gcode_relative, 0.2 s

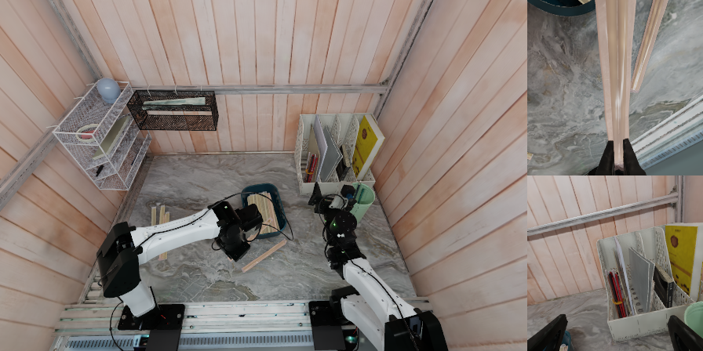R 333 -286 259, 100 -8 4, -7 -97 -21, 91. L 168 39 115, -1 0 -100, -70 -71 1, 9. Camera -122 -53 885, 63 -1 -77, -2 -100 0

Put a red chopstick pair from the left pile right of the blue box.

T2 G91 G1 X-3.6 Y-28.5 Z-0.4 A-0.1 B-0.2 C-5.0 S0.2
